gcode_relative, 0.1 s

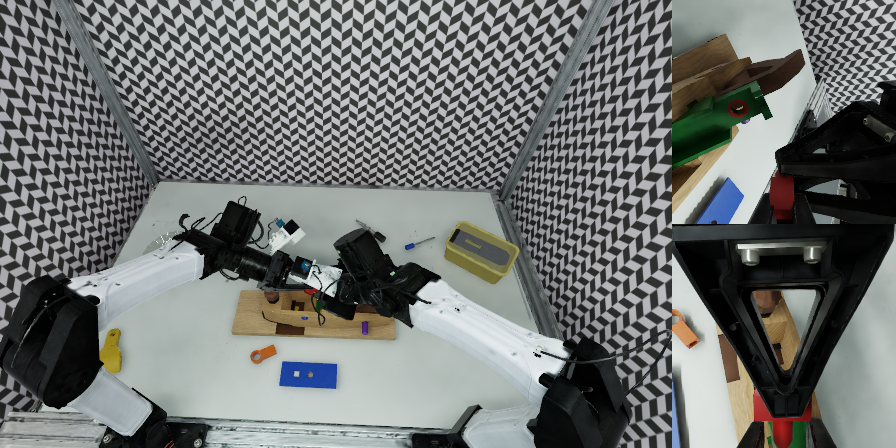R 254 -13 177, 35 59 -73, 93 -25 25, 25. L 263 18 182, -11 -89 -44, -33 -38 86, 11. Camera -110 -51 817, 65 2 -76, 4 -100 1

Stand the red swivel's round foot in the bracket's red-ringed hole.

T1 G91 G1 X-2.9 Y-4.9 Z5.9 A0.0 B0.0 C0.0 S25.7
T2 G91 G1 X-0.1 Y0.2 Z-0.3 A0.0 B0.0 C0.0 S0.0
